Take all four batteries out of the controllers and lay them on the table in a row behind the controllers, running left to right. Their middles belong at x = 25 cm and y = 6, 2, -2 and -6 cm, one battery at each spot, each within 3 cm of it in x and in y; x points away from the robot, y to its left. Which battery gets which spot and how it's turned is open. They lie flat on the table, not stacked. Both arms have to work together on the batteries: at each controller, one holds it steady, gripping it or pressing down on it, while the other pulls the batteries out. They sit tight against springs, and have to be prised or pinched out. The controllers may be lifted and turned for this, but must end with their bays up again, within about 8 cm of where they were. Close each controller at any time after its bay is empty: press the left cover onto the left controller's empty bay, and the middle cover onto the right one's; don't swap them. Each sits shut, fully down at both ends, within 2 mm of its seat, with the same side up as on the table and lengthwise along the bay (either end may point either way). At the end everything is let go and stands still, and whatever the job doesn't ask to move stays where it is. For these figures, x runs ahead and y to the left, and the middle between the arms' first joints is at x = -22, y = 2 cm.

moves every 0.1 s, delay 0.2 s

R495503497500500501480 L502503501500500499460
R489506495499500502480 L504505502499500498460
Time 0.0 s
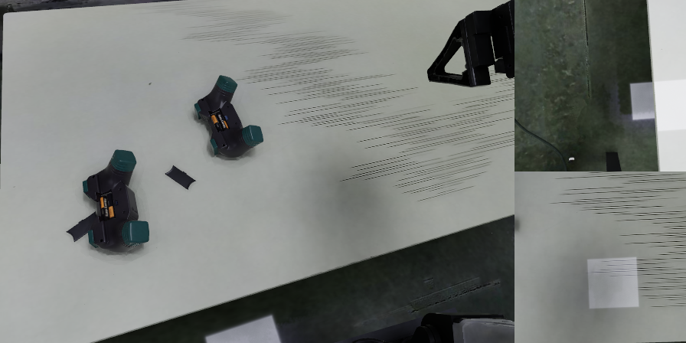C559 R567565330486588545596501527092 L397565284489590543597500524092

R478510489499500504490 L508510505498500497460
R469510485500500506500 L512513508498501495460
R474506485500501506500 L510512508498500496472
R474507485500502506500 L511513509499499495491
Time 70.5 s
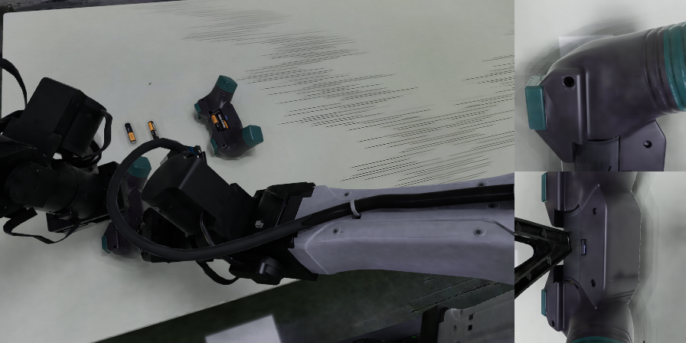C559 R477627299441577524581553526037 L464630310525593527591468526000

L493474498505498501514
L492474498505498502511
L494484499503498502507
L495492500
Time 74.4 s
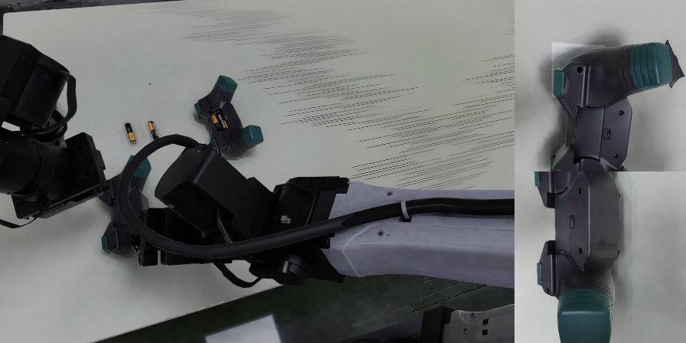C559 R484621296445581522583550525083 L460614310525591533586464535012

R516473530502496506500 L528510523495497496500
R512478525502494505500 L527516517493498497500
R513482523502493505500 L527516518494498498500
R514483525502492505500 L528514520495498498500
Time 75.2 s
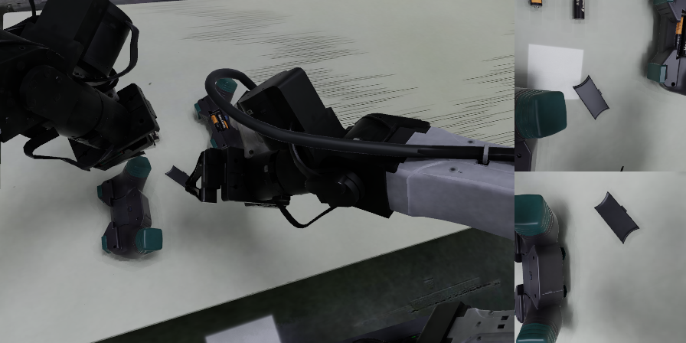C559 R500615314445580523584550522083 L475610326530589535581457540012

R513485530503491505500 L526519520495498499500
R514489530502491504500 L525521519495498499500
R514491529502492504500 L523522517495498500500
R515491531503492504500 L521525515495499500500
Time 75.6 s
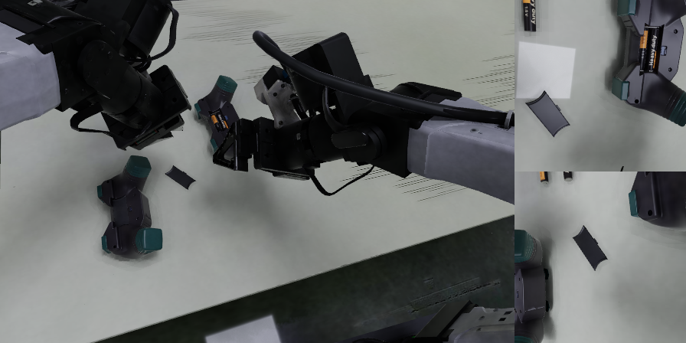C559 R508613325443579522582552524083 L484610334531588535579455542012

R514491530503491504500 L519526514496499501500
R512491528503492504500 L516527512496500501500
R505490519503492505500 L511526506496500501500
R502492516503493505500 L509526504496500502500
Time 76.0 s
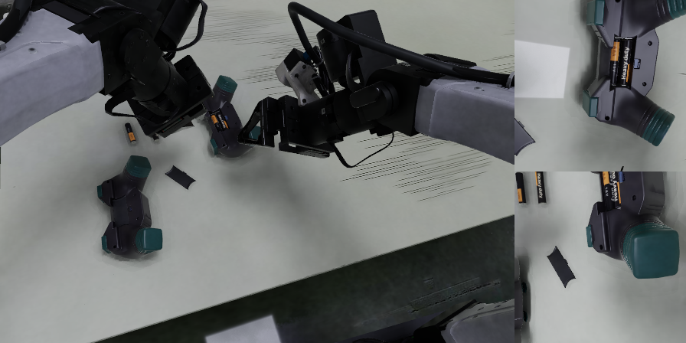C559 R517613335443580521582552526083 L490611341532588535578454543012

R502494515502494504500 L509525504496500502500
R503496515502495504500 L509526505496500502500
R502496514502496504500 L508527503496500502500
R499494510502496504500 L506526501496500502500
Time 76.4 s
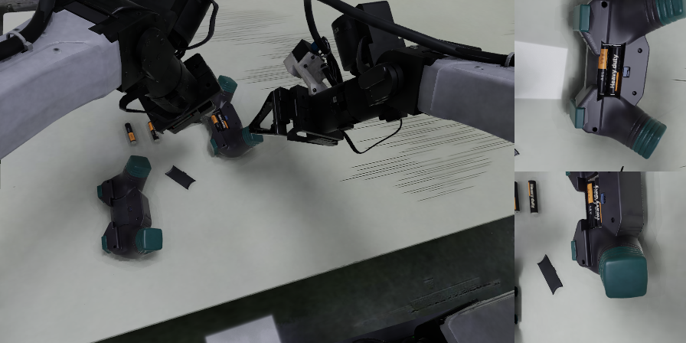C559 R520614339442579519580552529083 L493613343532588535577454543012

R497495508502497504494 L505525500496501502500
R497497507502497504494 L505524501496501502500
R497500508502497503491 L506524501496501502500
R497500507501498503494 L505525500496501502500
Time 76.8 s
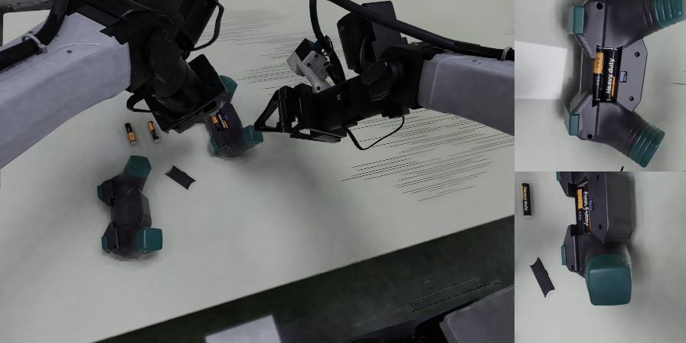C559 R522615341441579518580552530080 L494614344532588535577454544012

R497501505501498503500 L504525498496501502500
R497500505502498504500 L504524497496501502500
R497500504501498504500 L504523497496501502500
R497501501500498503500 L504523497496501502500
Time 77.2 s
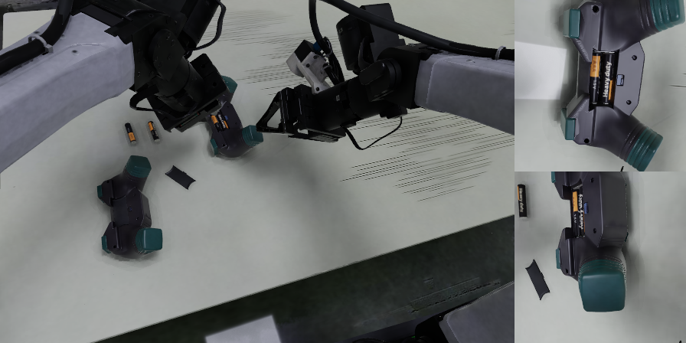C559 R522616342441578519579552531073 L495614345532588535577454544012

R497502499499498502500 L503523497496501502500
R497501499499498502500 L502520498496501502500
R498501500499498502500 L501512499
R497501500499498503500 L501504500
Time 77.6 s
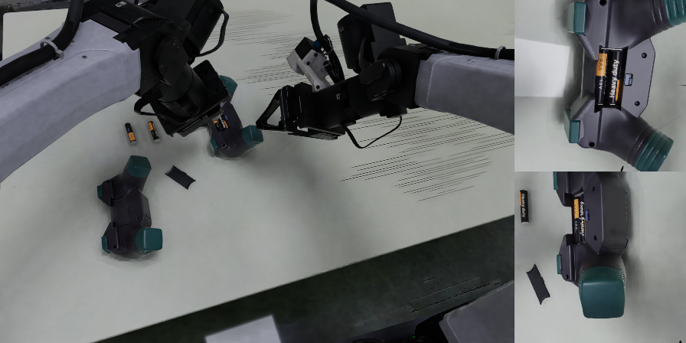C559 R522616343440578520579552532073 L495618345532589533578456544012

R498500500
R498498500 L501497500
R499498501
hold
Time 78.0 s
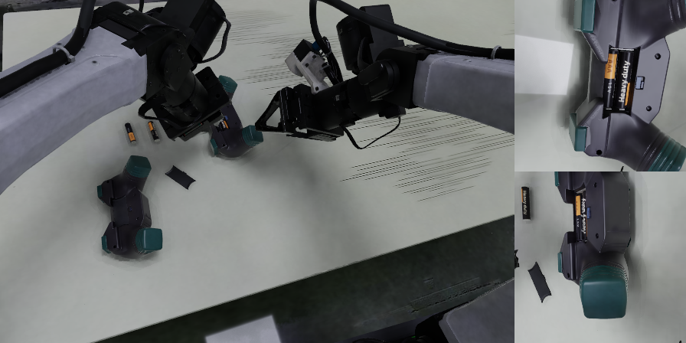C559 R521616343439577518578554532073 L496620345531590532578457545012

hold
hold
hold
R498502503
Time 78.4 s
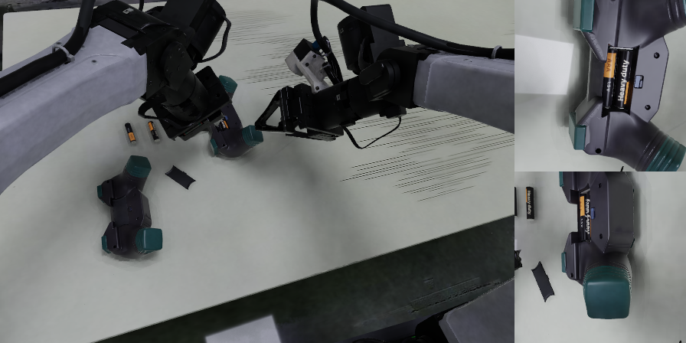C559 R521616343438576518577555533073 L496620345531590532578457545012

R497504504
R494508507500499499500
R490511509
R487512511
R487509511
